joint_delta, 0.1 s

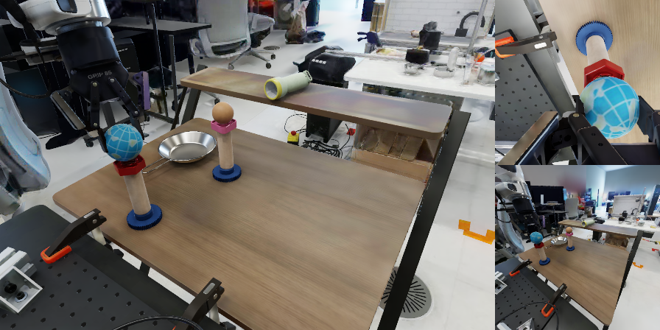R joints 36 7 -13 -139 -19 132 142, 415 114 162, -9 -33 -94, 97 -25 0, 49. Camera 185 -321 401, 65 53 -55, 61 -79 -4

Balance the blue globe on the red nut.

R499501500501501501497460
